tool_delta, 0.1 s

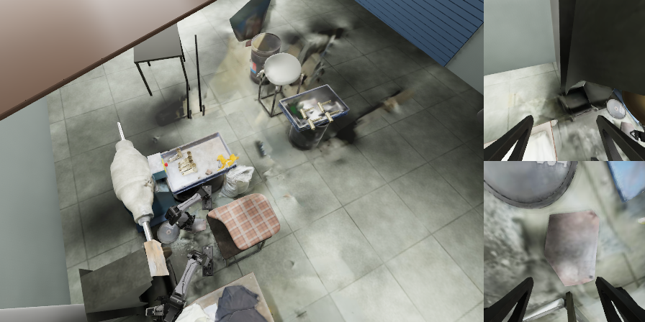R -476 2263 560, -11 99 1, 16 1 99, 92. L -499 1656 -85, -83 56 -7, -11 -3 99, 92. Camera 1960, 0 88 48, 100 0 0

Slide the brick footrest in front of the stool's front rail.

R502512501500506498500 L500500500
